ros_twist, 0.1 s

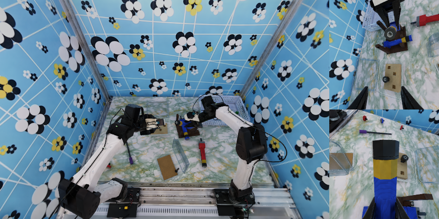R 359 -57 171, -7 83 -56, 96 21 19, 26. L 301 123 265, 53 -60 -60, -82 -15 -56, 45. Camera -124 65 896, 64 1 -77, 1 -100 0

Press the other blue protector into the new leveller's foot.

right_twist: {linear: {x: 0.002, y: 0.004, z: -0.005}, angular: {x: 0.00, y: 0.00, z: 0.00}}
right_gripper: {position: 0.000}
left_twist: {linear: {x: -0.019, y: 0.078, z: -0.014}, angular: {x: -0.08, y: 0.08, z: 0.45}}
left_gripper: {position: 0.045}
